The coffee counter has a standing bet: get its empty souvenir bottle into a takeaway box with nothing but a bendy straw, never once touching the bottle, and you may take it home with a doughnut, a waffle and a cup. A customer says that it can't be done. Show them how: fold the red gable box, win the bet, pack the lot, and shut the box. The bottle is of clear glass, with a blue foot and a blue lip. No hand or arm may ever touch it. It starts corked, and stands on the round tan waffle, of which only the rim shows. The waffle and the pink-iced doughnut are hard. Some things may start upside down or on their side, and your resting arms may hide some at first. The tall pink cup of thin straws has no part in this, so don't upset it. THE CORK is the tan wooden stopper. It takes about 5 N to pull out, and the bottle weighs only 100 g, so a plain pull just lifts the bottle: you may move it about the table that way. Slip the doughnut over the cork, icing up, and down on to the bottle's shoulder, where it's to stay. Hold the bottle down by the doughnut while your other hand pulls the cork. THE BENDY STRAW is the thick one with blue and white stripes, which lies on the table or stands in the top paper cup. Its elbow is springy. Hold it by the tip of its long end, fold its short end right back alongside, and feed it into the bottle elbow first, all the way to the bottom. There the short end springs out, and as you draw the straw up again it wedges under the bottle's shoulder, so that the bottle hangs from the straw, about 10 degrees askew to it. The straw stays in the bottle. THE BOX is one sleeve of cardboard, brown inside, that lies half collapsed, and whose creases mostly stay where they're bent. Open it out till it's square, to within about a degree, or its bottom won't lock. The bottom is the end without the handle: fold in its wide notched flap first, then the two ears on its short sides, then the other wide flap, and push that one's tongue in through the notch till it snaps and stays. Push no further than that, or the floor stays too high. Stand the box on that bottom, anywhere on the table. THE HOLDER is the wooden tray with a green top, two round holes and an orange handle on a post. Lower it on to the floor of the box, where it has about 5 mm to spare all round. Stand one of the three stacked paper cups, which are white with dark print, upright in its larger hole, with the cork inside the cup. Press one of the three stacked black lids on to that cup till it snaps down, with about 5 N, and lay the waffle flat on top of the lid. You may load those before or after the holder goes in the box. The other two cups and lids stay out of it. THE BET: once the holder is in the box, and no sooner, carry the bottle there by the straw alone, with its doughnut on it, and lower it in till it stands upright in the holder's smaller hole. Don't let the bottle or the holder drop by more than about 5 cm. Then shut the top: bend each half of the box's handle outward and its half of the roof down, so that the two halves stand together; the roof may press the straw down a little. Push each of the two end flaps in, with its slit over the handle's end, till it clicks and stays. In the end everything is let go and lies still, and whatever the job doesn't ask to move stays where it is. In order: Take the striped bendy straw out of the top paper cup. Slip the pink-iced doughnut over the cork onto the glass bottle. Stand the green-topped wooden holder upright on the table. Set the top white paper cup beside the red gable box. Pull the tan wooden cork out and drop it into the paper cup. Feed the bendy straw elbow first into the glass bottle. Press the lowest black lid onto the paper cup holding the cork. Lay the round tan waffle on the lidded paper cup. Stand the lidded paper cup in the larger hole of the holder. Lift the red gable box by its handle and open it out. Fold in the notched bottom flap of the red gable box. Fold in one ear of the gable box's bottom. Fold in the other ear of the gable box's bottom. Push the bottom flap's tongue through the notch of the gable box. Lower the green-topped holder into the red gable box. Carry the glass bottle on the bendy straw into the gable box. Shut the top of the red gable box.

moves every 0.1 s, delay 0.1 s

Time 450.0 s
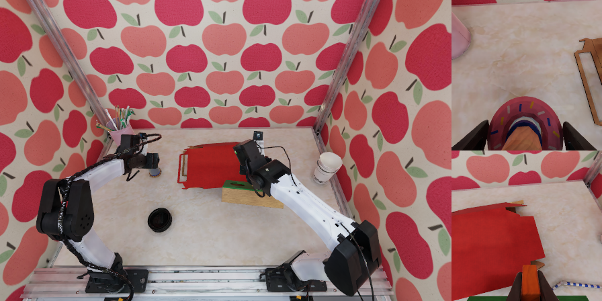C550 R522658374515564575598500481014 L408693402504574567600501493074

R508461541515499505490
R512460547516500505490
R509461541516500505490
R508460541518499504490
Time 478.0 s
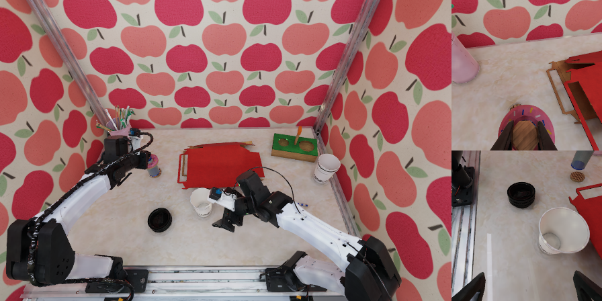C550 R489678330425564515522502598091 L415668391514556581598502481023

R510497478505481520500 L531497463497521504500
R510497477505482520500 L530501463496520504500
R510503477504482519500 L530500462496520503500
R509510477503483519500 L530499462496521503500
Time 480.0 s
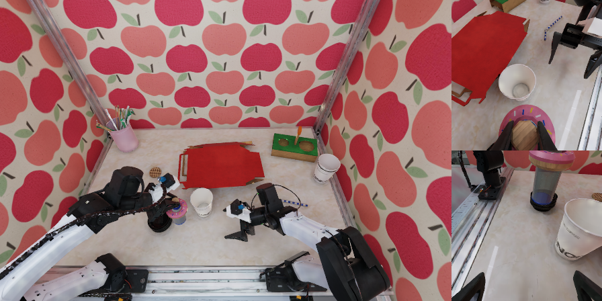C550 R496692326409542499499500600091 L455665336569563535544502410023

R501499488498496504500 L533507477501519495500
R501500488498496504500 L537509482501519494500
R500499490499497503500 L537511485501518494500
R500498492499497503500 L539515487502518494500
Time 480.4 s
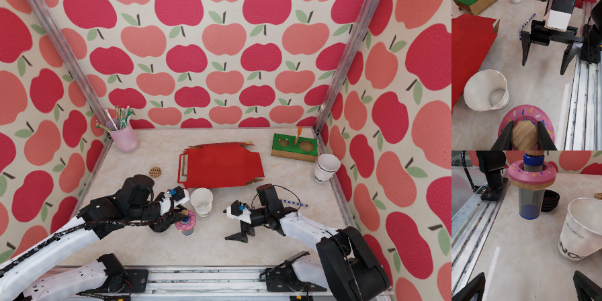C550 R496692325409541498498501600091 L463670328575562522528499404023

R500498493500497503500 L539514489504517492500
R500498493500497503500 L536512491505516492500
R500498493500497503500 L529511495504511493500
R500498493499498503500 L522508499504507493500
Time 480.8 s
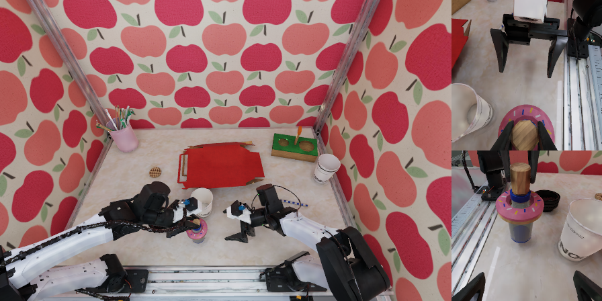C550 R496692325409541497498501600091 L472678324578561511515499401023

R500498493499498503500 L518508501503505494500
R501499494 L515508502502504495500
R500498495 L513507502502503496500
R500499495 L511503501502503497500
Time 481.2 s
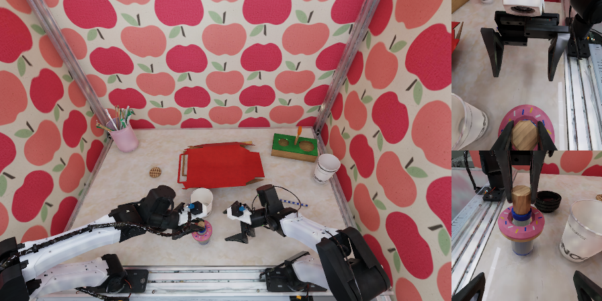C550 R496692324408540497497501600091 L475682324580559510512500401023

R500499496 L509502500501503497500
R500499496 L508504501501502497500
R501499496 L507507501501502498500
R501499495 L507509500
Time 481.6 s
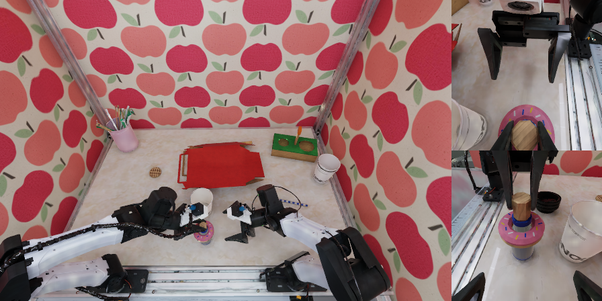C550 R496692324408540497497501600091 L476684324581558510511501401023

R501499495 L507505501
R501499495 L507502501
R501499496 L505503500
R501500496 L504503500
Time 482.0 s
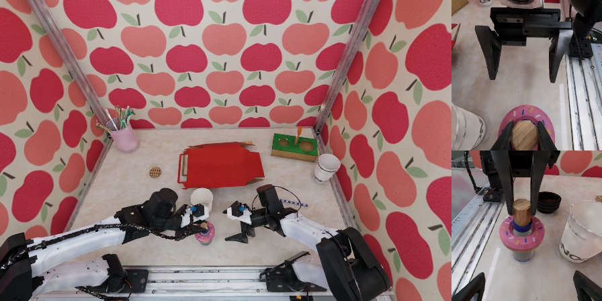C550 R496692324408539497497500600091 L477685324581557510511502401023

R501500496 L504503500
R501500496 L504503500
R501500496 L504503500
R501500496 L504503500
R501500496 L504503500
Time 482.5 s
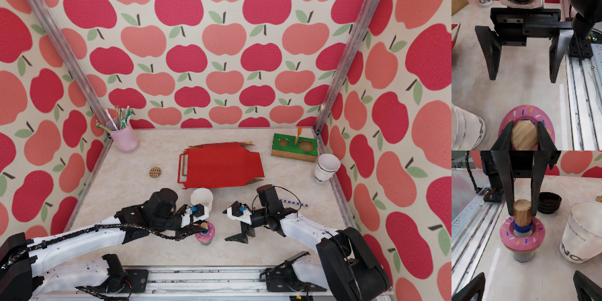C550 R496692324408539496496501600091 L477685324582557510511502401023

R500500497 L503503499
L501503498
L500503498
L500503498
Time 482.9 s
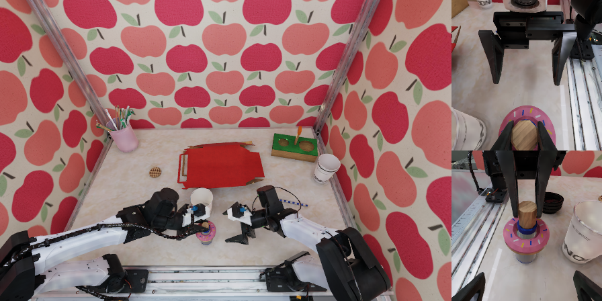C550 R496692323408538495496502600091 L478685325582556510510502401023

L500503498
L499503498
L499503498
L499503497
L499503497
L499503498
L499503498
L499503497
L499503497
L499503498
L499503497
L499503497
L499503497
R490502498500499502500 L499503497
R480503497500499504500 L499503498
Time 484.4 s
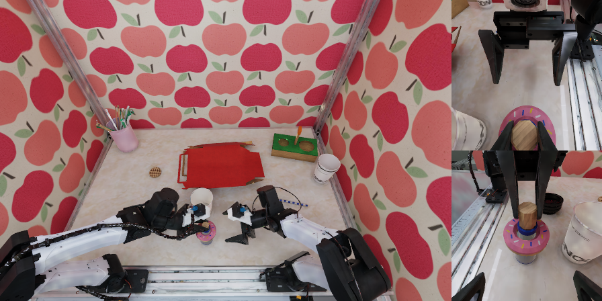C550 R496692323408538495496501600091 L478685325582556510510502401023

R471505496500500506500 L499503498
R467504501500502507500 L499503498
R467501508502505508500 L499503498
R467497513504507509500 L499503498
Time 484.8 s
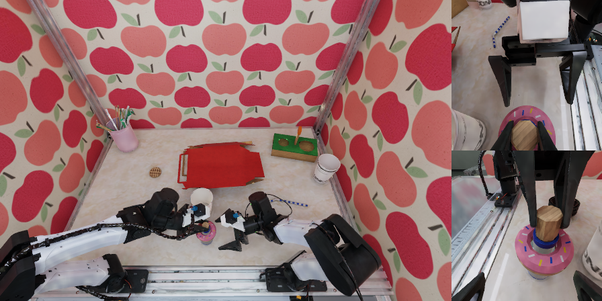C550 R488696317407534488489507599091 L478685325582556510510502401023

R469495515506507510500 L499503498
R473494513505506510500 L499503499
R479493512505506508500 L498503500
R487490512505506506500 L498502501
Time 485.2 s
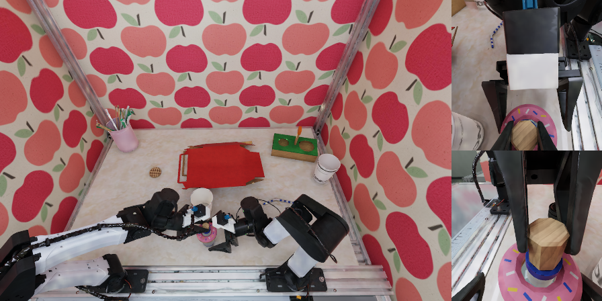C550 R480698317405528488490507599091 L478685324582556508509502400023

R492489512506506505500 L498502501
R495493511505506503493 L498502501
R496497510504505502493 L498502500
R497499509503505500486 L498502500
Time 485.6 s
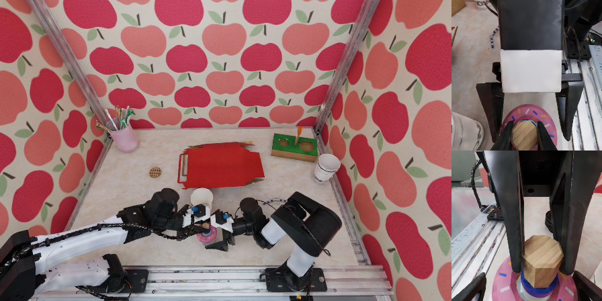C550 R478696318403524491491504600087 L478685324582556508509501400023

R497500508502504500486 L499502500
R498501508502504500486 L499502500
R498501506502503500488 L499502501
R499505506500504498493 L498502501
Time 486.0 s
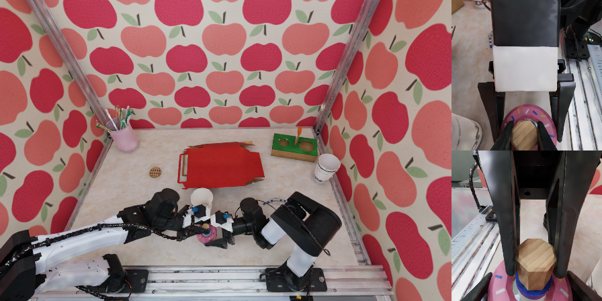C550 R478696319403523492492503600074 L479685323582556507508501400023

R500508505499504497493 L498501501
R501511505498504496493 L498502501
R502514504497505494490 L499502501
R503517504496505493490 L499501501
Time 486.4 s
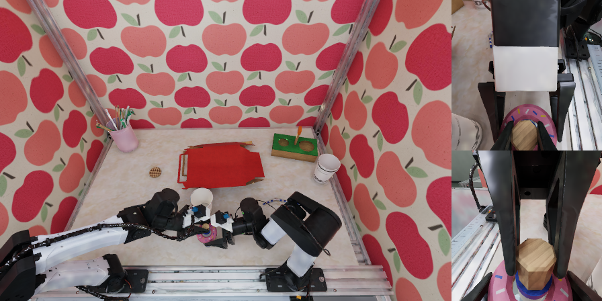C550 R478696319403523492492503600074 L479685323582556507508501400023

R504520503495505492490 L498501501
R504521503494505492490 L498502501
R504521503494505492490 L498501501
R504521503495505492490 L499502501
R504521503495505492490 L499501501
R504521503495505492490 L498502501
R504521503494505492490 L498501501
R504521503494505492490 L498501501
R504520503494505492490 L499501501
R504520503494505492490 L498502501
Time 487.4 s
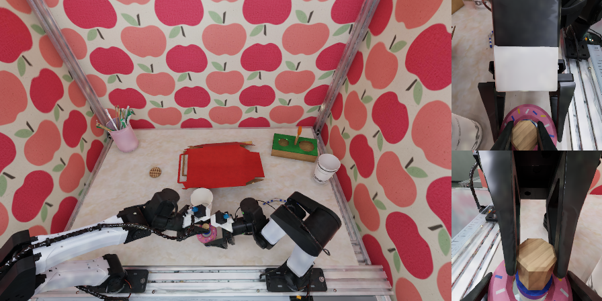C550 R478696319403523492492503600074 L479685323582556507508501400023

R504520503494505492490 L498501501
R504520502494505492490 L498501501
R504520502494505492490 L499502501
R504520502494505492490 L499502501
R504520502494505492490 L498502501
R504520502494505492490 L498501501
R504520502494505492490 L498501501
R504520502494505492490 L499501501
R504520502494505492490 L499501501
R504520502494505492490 L498501501
R504520502494505492490 L498501501
R504520502494505492490 L498501501
R504520502494505492490 L499502501
R504520502494505492490 L498502501
R504520502494505492490 L498501501
R504520502494505492490 L498501501
R504520502494505492490 L499501501
R504520502494505492490 L501490502501500498490
R504520502494505492490 L504479504503500496490
R504520502494505492490 L504474503503500496490
R504520502494505492490 L503468503503500496490
R504520502494505492490 L501465503503500496490
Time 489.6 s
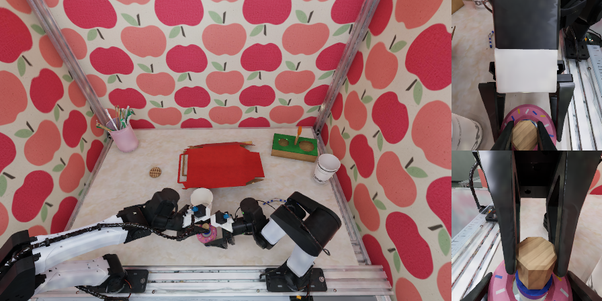C550 R478696319403523492492503600074 L478685323582557507508501400023

R504520503494505492490 L500460503503500496490
R504520503494505492490 L498461503503500496490
R504520503494505492490 L495468502502500497490
R504520503494505492490 L491483499500500501490
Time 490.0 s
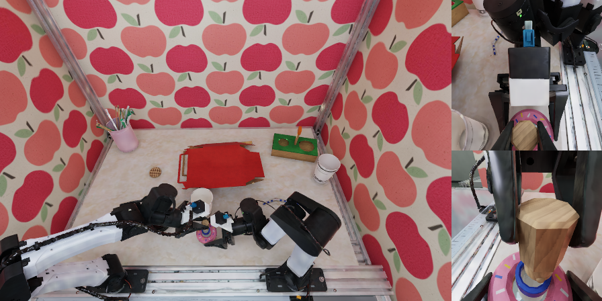C550 R478696319403523492492503600074 L479677324583555508509502400023

R504520503494505492490 L489490497498500503490
R504520503494505492490 L490489498
R504520502494505492490 L493486499
R504520503494505492490 L496487499
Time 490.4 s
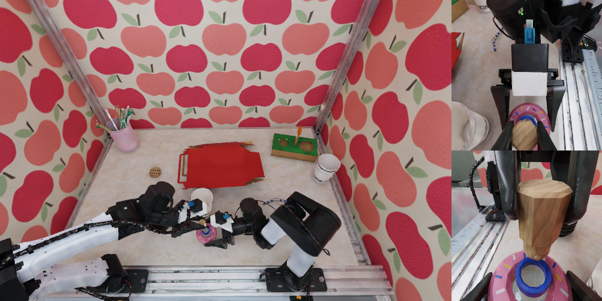C550 R478696319403523492492503600074 L476677324581558508509500400023

R505520502494505492490 L498487500
R504520502494505492490 L499487500
R504520502494505492490 L500487501
R504520502494505492490 L500486501
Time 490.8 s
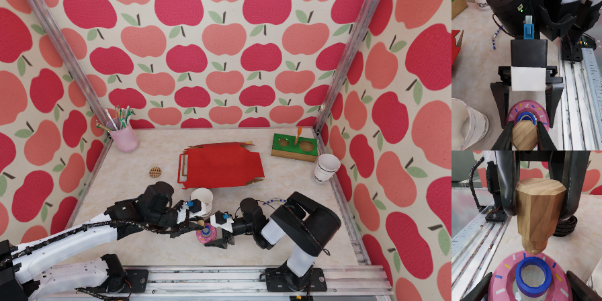C550 R478696319403523492492503600074 L475677323581558507509500400023

R504520503494505492490 L500486501
R504520503494505492490 L500486501
R505520502494505492490 L500486501
R504520502494505492490 L500486501
R504520502494505492490 L500488501
R504520502494505492490 L500493501
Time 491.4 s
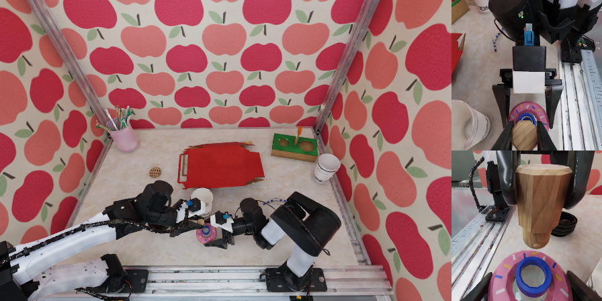C550 R478696319403523492492503600074 L475675323582557508509501400023

R505520503494505492490
R505520503494505492490
R504520503494505492490
R504520502494505492490
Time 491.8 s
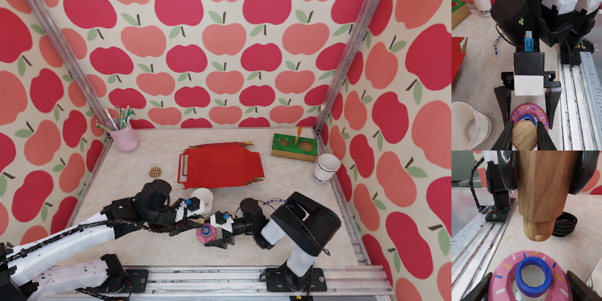C550 R478696319403523492492503600074 L475673323582556508509501400023

R504520502494505492490
R503515504496504494520 L488494507499498502490
R501509505498503496520 L476488514499497503490
R500507505499503497514 L479489511499498503490
R496490507505501504500 L487492509496496508490
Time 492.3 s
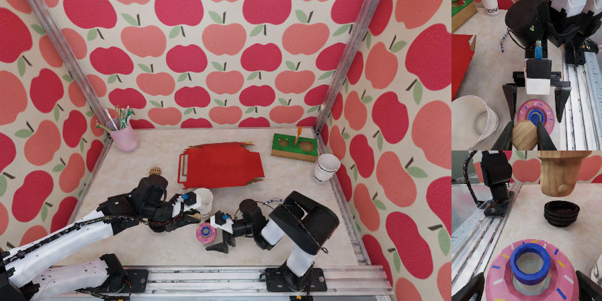C550 R479700318404529493495509599092 L471670328581557512513501401023

R494482508508500507500 L496498509491494513490
R502474509510500506500 L498499517489489518490
R511467509512500506500 L497503522488484521490
R519466509511499504500 L493507521487481523490
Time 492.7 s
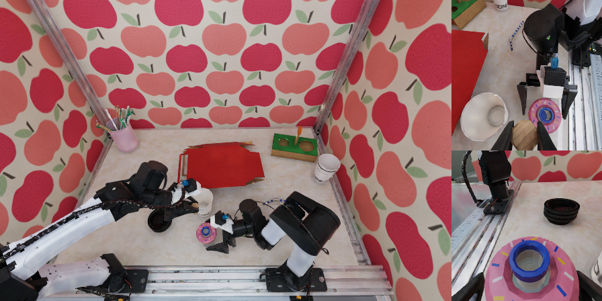C550 R480699319404529494496508600092 L471664334576564513519498402023

R524473504509498501500 L491509520487480524490
R527487499503497496500 L490510520487479525490
R528491497501496494500 L489509520487479525490
R527492502495500495500 L488510519488478525490
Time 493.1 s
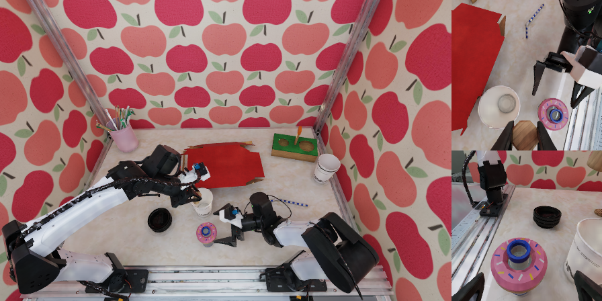C550 R488692322404530500500500600092 L472661342561578517535494406023

R526492506489504496500 L486510518488478525490
R523494508484508498493 L485510517488477525490
R520493509482511499493 L484510517488477526490
R517490510482511501492 L487526512489481525490
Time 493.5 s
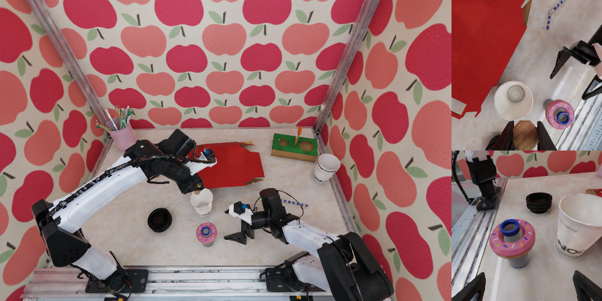C550 R497692325407537505510513599088 L473659350543588519553493415023

R515488513483512502500 L490543507490484524490
R510487511488509503500 L489544499492489520490
R509486511488509503500 L493546499495492517490
R511485513488511503500 L497546500497494514490
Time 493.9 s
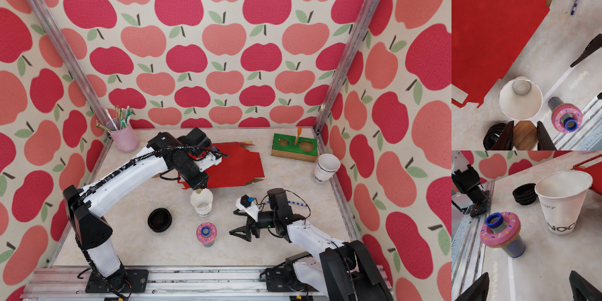C550 R503694327409541511525531592082 L473666353526595516563496423023

R509484513491509504500 L497540499497496512490
R510484514491510503493 L497532500498497510490
R512485515489512503493 L494520500499497507490
R516484518487515502491 L493514499500497506490
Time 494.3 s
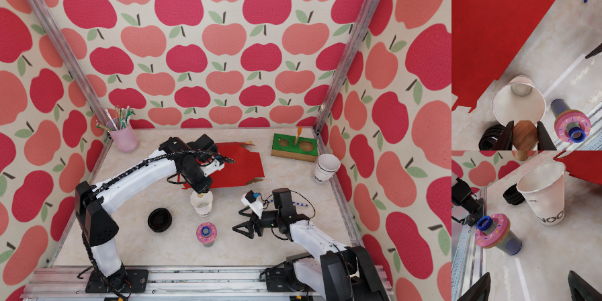C550 R506693330411543515536545582078 L474674354520597514565497424023

R518485519485516502495 L492514497499497507490
R519487519485517501493 L492513497499498507490
R519490518484518501500 L491513497499498507490
R520491517484518500494 L492513497499498507490
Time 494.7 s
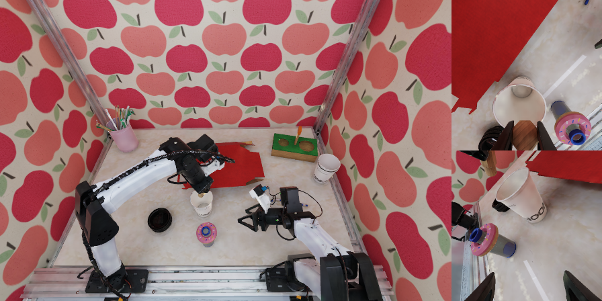C550 R512692334414546523549559564068 L475674354520597514565498424023

R521490518484518500500 L492513496499498507490
R522490519484518500494 L492513496499498507490
R522492518483518500495 L492513497499498507490
R522496515482518500493 L491513497499498507490
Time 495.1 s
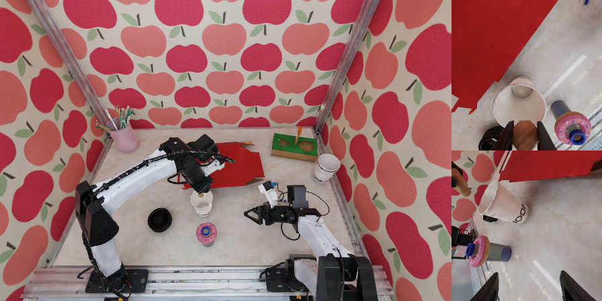C550 R518692338419552529559570540061 L475674354520597514565498424023

R523498514482518499500 L492513497499498507490
R524497514482519499494 L492513497499498507490
R525495515483519499500 L492513496499498507490
R525493515483520499494 L492513496499498507490
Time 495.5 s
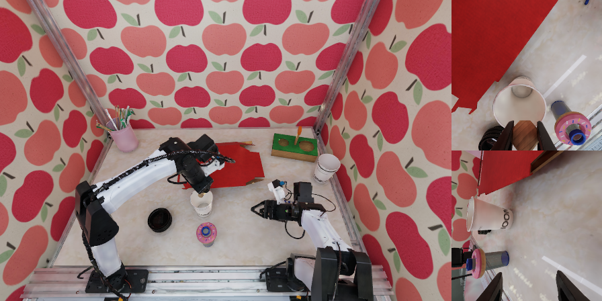C550 R525693341426559531565576511053 L475674354520597514565498424023

R525492515484520499500 L492513497499498507490
R526492514484520499493 L492513497499498507490
R526493513484520499495 L492513496499498507490
R527493512483521499494 L492513496499498507490
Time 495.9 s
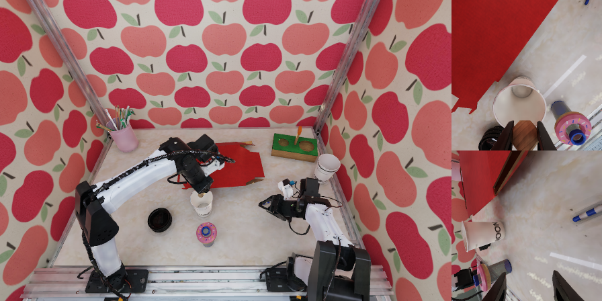C550 R532693344433566533564575482045 L475674354520597514565498424023

R527493511483521499500 L492513496499498507490
R528493511483521499494 L492513496499498507490
R528493511484521498500 L492513496499498507490
R529493510484521498500 L492512497499498506490
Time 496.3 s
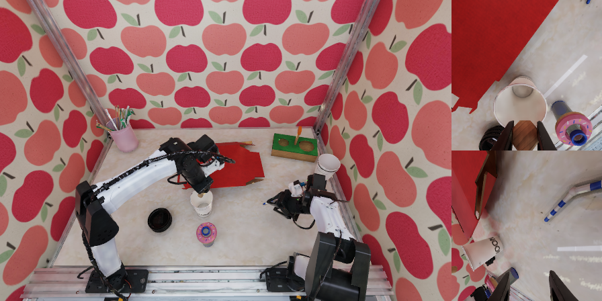C550 R540693346440573533557568454038 L474674354519597515566499425023

R529493509484521498500 L494509498499499505490
R530493508484522499500 L496506499499499503490
R529494508484522499500 L497504499
R529494507484521499500 L497504498
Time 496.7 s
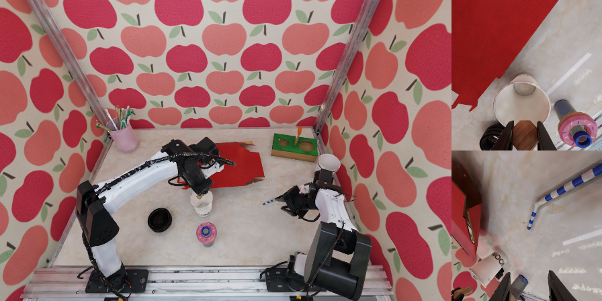C550 R548693349447579530545556431037 L473676354516598515566501425023

R530494507484521498500 L497504498
R531494506484522498500 L497504498
R530494505484522498500 L498504498
R530494504484522498500 L498503499
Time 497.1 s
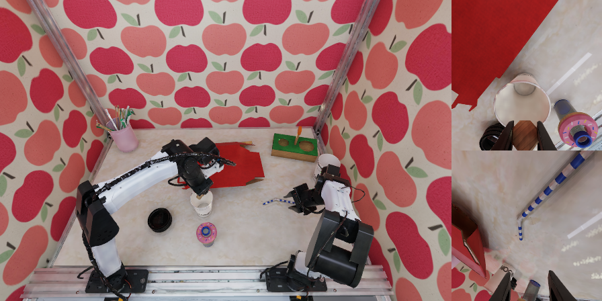C550 R556693350453585526528541413037 L473676353516598515567501425023

R530494504484522498500 L498503499
R531494504484522498500 L498503499
R531494503483523498500 L498503499
R530494502483523498500 L498503499
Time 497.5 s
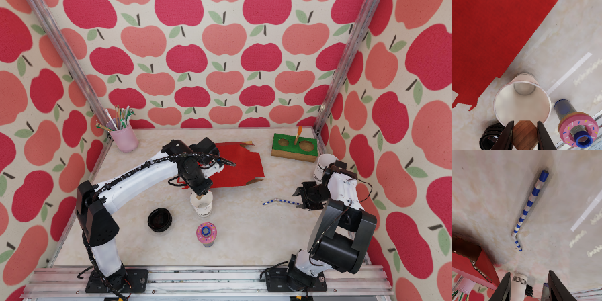C550 R564693352459589520508525403037 L473676353515598515567501425023

R530495501483523498500 L498503499
R529499500483522498500 L498503499
R529503500483522498500 L498503499
R521502500487516498500 L499502499
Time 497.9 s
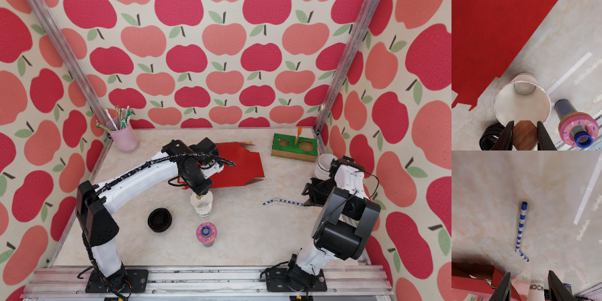C550 R573694353463592512486508401037 L473676353515598515567501425023

R514505501492510497500 L499501499
R508506502496505496500
R507508504498502496500
R506510505499501497500
